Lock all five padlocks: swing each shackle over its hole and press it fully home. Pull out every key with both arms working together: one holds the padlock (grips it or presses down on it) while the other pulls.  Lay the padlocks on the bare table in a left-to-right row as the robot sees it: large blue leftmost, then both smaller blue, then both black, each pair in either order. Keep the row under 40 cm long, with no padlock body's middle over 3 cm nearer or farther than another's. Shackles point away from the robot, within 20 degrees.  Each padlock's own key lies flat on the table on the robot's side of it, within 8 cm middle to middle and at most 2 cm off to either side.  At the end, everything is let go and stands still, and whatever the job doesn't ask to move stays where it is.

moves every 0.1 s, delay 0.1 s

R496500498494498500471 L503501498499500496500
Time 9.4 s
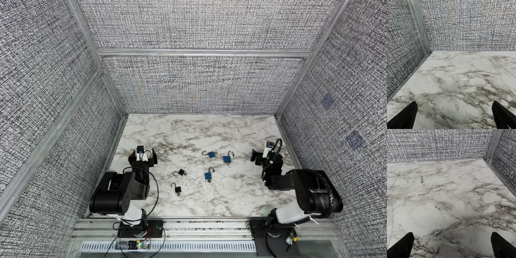C551 R602703375513538592599499487093 L433693370480517597598508519093

R493500497488496500471 L506501496498501492500
R484496494482494500484 L513501491496502484500
R476491494479493500500 L520501486495503478500
R465496486475491500500 L526507481492503475500
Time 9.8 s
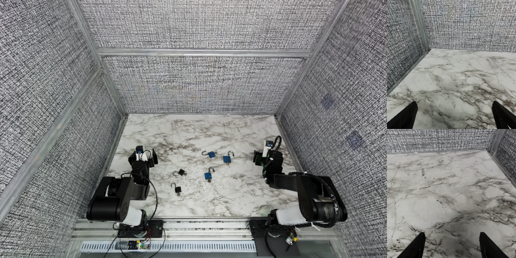C551 R600703374510547587599498490065 L434692368482519597598500518093

R461505478470492500500 L530515478489504473500
R473510477475495499500 L522520482489502480500
R475508475476498499500 L521522481488501481500
R475504474478499498500 L522521480489501481500
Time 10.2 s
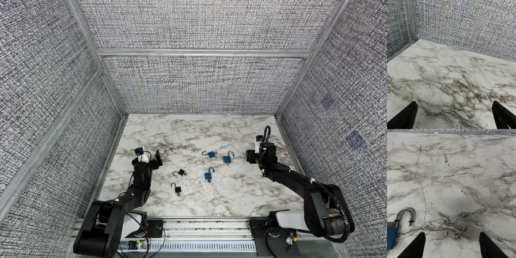C551 R587701371500566575600498502065 L443691363492525596597479514093

R473497478481499498500 L522516479491501482500
R469493480482498499500 L521512479492500482500
R471495478481499498500 L520513480491499482500
R469497477480499498500 L521514479491499482500
